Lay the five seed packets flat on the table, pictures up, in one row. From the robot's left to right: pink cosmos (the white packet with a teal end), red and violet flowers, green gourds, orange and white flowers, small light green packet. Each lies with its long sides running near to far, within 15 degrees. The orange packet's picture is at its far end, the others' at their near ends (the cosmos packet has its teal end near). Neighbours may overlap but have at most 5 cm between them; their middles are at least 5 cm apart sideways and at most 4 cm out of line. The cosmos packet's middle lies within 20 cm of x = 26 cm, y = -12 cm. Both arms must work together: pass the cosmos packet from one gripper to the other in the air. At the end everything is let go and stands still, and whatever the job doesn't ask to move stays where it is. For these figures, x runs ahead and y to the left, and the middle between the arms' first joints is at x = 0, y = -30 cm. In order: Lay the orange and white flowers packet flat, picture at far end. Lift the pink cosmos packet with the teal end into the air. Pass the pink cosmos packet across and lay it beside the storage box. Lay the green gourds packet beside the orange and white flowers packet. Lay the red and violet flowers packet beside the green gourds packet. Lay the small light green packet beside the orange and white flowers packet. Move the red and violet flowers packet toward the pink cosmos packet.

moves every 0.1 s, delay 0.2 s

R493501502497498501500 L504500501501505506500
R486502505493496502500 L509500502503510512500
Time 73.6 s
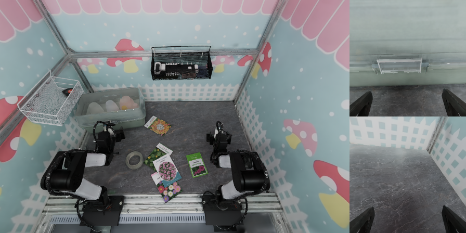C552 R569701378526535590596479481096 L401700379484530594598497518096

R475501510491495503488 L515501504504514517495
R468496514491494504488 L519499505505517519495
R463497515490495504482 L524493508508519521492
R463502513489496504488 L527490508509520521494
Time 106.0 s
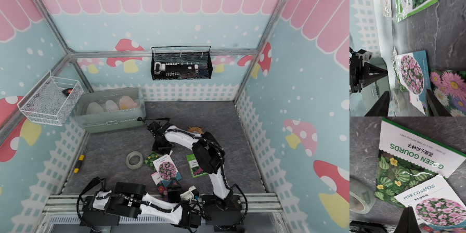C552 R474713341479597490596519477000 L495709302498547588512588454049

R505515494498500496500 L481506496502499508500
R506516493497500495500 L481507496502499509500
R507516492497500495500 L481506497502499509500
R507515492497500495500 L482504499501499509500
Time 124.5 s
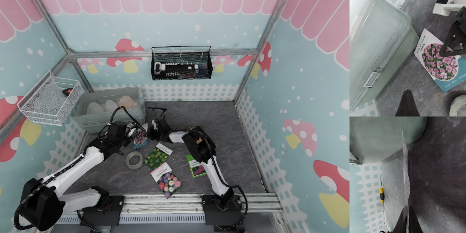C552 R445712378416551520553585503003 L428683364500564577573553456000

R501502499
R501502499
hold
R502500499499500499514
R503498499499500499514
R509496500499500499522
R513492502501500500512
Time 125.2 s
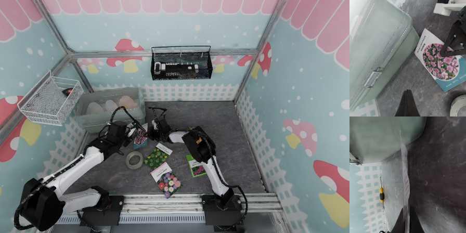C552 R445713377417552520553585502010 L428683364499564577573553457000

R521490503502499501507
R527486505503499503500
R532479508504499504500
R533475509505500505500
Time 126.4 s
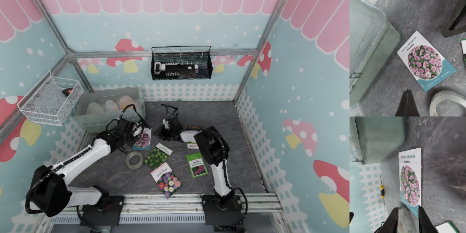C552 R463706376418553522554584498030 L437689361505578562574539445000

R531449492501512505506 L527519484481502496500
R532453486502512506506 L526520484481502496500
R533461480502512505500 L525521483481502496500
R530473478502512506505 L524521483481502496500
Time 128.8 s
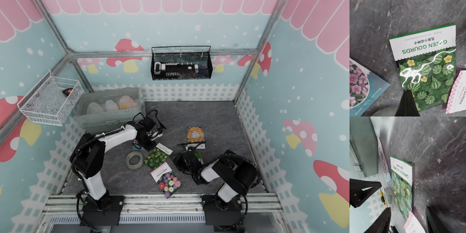C552 R492715340432552552543586472049 L462713350524597504573485433000

R496488506505505507500 L497512492495501502500
R495485508505504507500 L497511491495501502500
R496484508504504506500 L496511491495501502500
R496485508503503505500 L497510492495501502500
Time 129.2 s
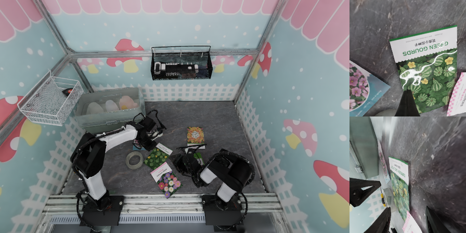C552 R492717339433550555541587471049 L463714350525597505572485433000

R496485507503503505500 L497509492495501502500
R496485507503502505500 L497508492495501502500
R496485506504502505500 L497505493496501502500
R495486505504501505500 L497502494497501501500
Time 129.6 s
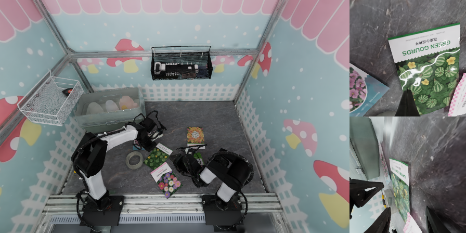C552 R492716340433550556540587471049 L462716350524597503573484433000

R496489504503501504500 L498501496
R497494503 L499500498
R498496502
R499498501
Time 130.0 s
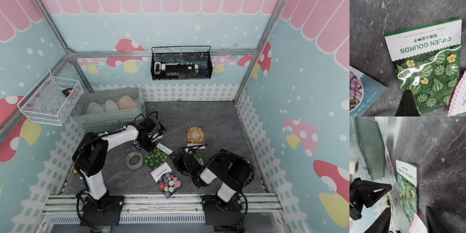C552 R491713341433545558536589472049 L462717348524597501572483433000

hold
hold
hold
R497502503500499499500 L500509502
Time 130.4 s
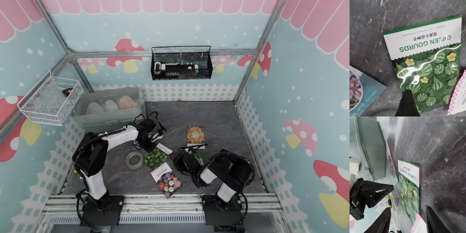C552 R491713341432545559535590473049 L462717348523597500572483433000

R496505506 L499519503
R496507505 L499525502
R498512502499498498500 L501525504
R500513500498498498500 L503516506503500499500
R499511500 L505509507504500498500
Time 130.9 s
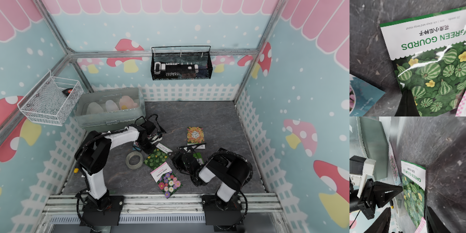C552 R489712343432543559534590474049 L460722347521598497572482433000

R499508501 L504509506504500499500
R499506501 L504508506504500499500
R499506501 L504508506504500499500
R499507501 L504508506504500499500
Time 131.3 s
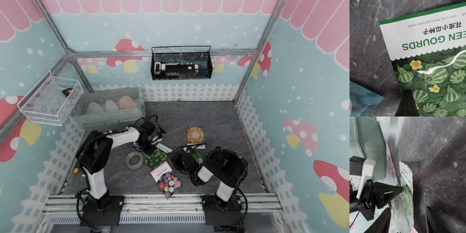C552 R489714343432544559535590473049 L460723347522598497572482434000

R498509501 L504507506504500499500
R498510502 L504507506503500499500
R495510504 L504507506504500499500
R494509505 L504506507504500499500
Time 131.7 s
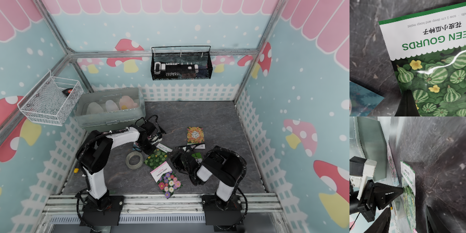C552 R488714344432543559535590474049 L460723347522598497572482434000

R491508507 L504506506504500499500
R490508507 L504506506504500499500
R488510509498498498500 L504506506504500499500
R487512509498498497500 L503506506503500499500
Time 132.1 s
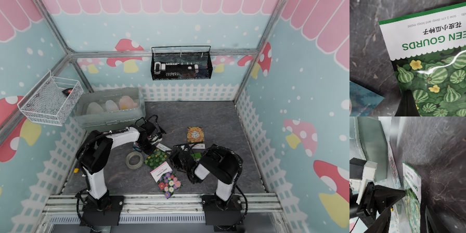C552 R485713347431542559534591474049 L460723347522598497572482434000

R485510511498498497500 L503507506503500499500
R484508511498498497500 L503507505
R487505510498498498491 L502506504
R490503508499498498491 L502506503
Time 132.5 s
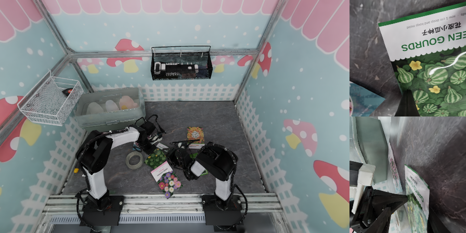C552 R480714351432543559534590474049 L461723348523597498572482434000

R494503504499498498475 L502505502
R494502504499498499480 L502504501
R493497504500498500469 L501496502
R492493505501498501478 L501489502
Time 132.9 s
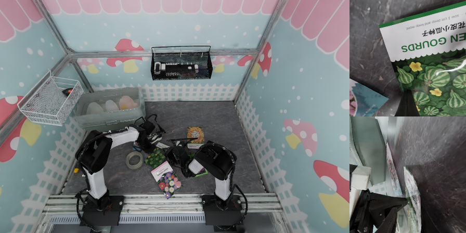C552 R479716353433546558537589472027 L460723348523597499573482434000

R494490503501498501494 L496476504
R496489502 L493464506
R497491500 L494465505
R497490501 L496456504
